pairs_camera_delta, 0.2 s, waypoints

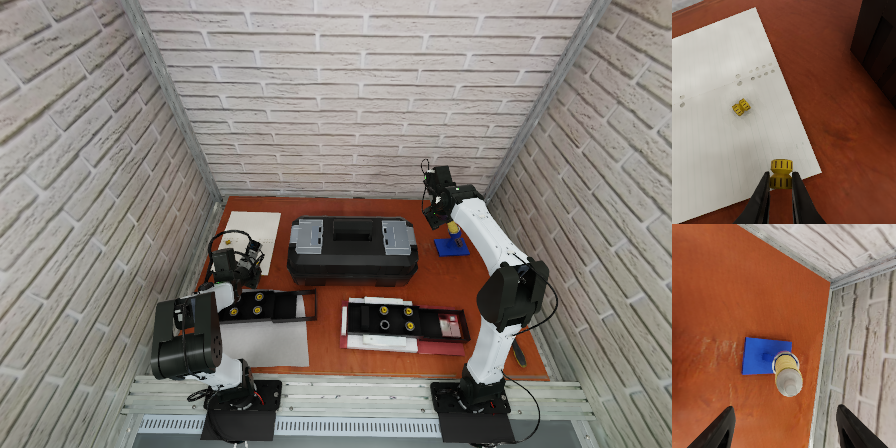R 352 -29 895, 40 11 91, 83 -46 -31, 67. L -277 146 955, 15 -14 98, 93 35 -9, 15. Camera 895, 1 -63 -78

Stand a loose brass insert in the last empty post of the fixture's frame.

R: position x=-1 y=+0 z=+0 rotation rx=-0.1 ry=-0.2 rz=-0.4 grip=-1 | L: position x=+22 y=+6 z=-48 rotation rx=+3.4 ry=-0.5 rz=+15.9 grip=-7
